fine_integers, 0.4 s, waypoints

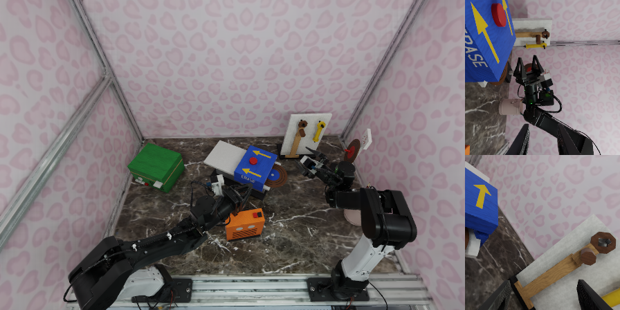R 462 -239 184, 82 57 -3, 42 -58 70, 68. L 267 4 246, 64 -76 0, -1 -1 100, 29. Camera -111 64 887, 64 -1 -77, -1 -100 0
46172,-23909,18446,16746,13842,21066,6785,26675,444,24585,15058,5403,5557,2891

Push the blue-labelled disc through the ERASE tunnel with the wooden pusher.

47696,-24768,20837,12069,15254,17471,6830,26675,444,24584,15038,5391,5566,3000
